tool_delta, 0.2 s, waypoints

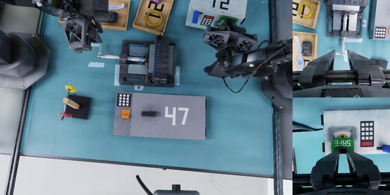R 271 682 380, 18 44 88, -98 0 20, 11. L -127 608 301, 42 91 1, 1 0 -100, 25. Camera 790, 1 98 20, 100 -1 0

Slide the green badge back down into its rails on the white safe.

R505500503500502500489 L500500500500500500499
